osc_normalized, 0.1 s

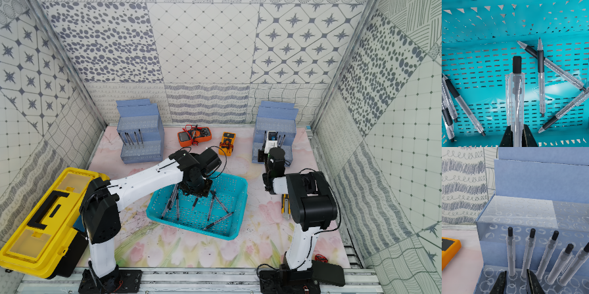R 514 -279 139, 98 -4 -18, -3 -100 5, 18. L 282 12 121, 17 -5 -98, -32 -95 0, 9. Camera -115 -67 888, 63 0 -78, 0 -100 1

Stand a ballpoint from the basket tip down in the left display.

[-0.001, -0.001, -0.003, 0.000, 0.000, 0.000, 0.62, -0.001, 0.000, -0.003, 0.004, 0.001, 0.000, 1.00]
